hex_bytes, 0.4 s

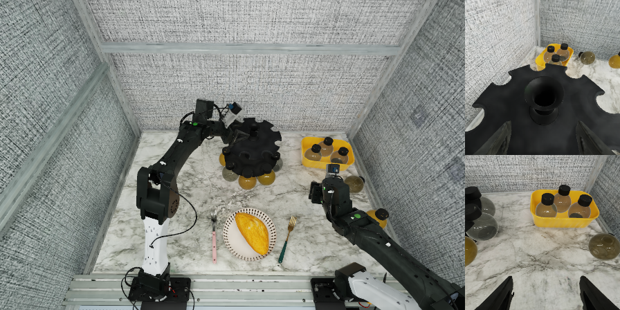R 338 705 436, 18 49 85, 98 -7 -17, 67. L 42 618 630, 87 38 32, 35 -1 -94, 67. Camera 888, 0 77 63, 100 0 0

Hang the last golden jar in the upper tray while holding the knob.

701A9B79F5E48058ED46480480E80C80080080046C
